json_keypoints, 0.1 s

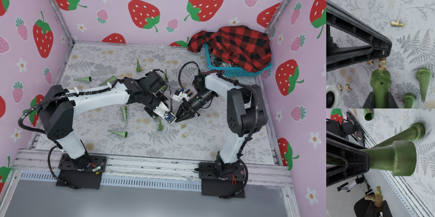R 185 -95 130, -50 70 -52, 12 -54 -83, 7. L 222 -47 128, 9 -55 -83, -65 60 -47, 16. Camera -186 -38 876, 49 1 -87, 6 -100 2
{"right": {"points": [244.4, -178.6, 192.3, 183.3, -87.8, 141.2, 186.6, -102.6, 118.4]}, "left": {"points": [212.2, 19.8, 227.5, 210.9, -35.9, 119.7, 234.1, -57.5, 136.5]}}

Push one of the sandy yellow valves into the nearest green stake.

{"right": {"points": [239.3, -177.3, 187.2, 185.1, -85.2, 131.5, 187.7, -96.0, 114.9]}, "left": {"points": [212.1, 19.8, 227.4, 215.9, -40.5, 123.3, 228.8, -52.6, 132.7]}}
